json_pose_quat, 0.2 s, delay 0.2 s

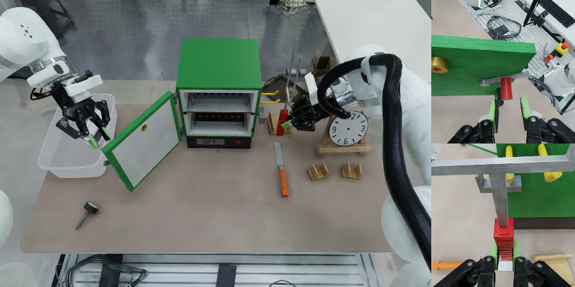R 557 -214 161, 1 79 -61, 100 -2 -1, 21. L 409 313 269, -58 -47 -66, -78 56 28, 35. Camera 1 -1 867, 56 1 -83, 1 -100 -1
{"right": {"position": [0.557, -0.214, 0.161], "rotation": [0.313, -0.642, -0.626, -0.314], "gripper": 0.021}, "left": {"position": [0.409, 0.313, 0.269], "rotation": [0.405, 0.465, -0.785, 0.062], "gripper": 0.035}}

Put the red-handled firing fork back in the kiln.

{"right": {"position": [0.573, -0.211, 0.161], "rotation": [0.318, -0.639, -0.621, -0.324], "gripper": 0.000}, "left": {"position": [0.409, 0.314, 0.269], "gripper": 0.036}}
